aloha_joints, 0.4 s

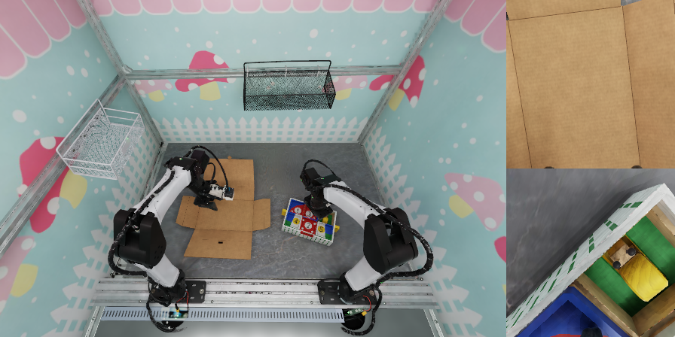R joints 20 96 66 -59 11 83, 287 -233 63, 8 -18 -98, -89 -46 1, 0. L joints -13 97 82 -73 22 87, 291 178 137, -5 -36 -93, -98 18 -1, 45. Camera -89 23 881, 59 1 -80, 1 -100 -1
[-0.222, 1.687, 1.425, -1.274, 0.376, 1.526, 0.48, 0.354, 1.671, 1.150, -1.029, 0.191, 1.452, 0.00]

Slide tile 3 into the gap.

[-0.222, 1.687, 1.425, -1.274, 0.376, 1.526, 0.47, 0.317, 1.687, 1.073, -1.032, 0.172, 1.391, 0.00]
